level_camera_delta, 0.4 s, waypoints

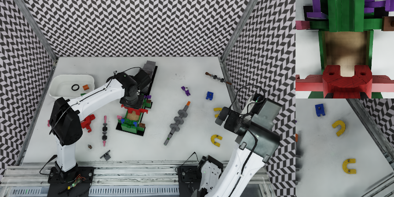R 342 594 260, 29 80 52, 87 0 -49, 105. L -61 757 423, 4 98 19, 97 1 -25, 26. Camera 880, 1 85 52, 100 -1 0

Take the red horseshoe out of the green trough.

R500500500500500500500 L501487503504500498474
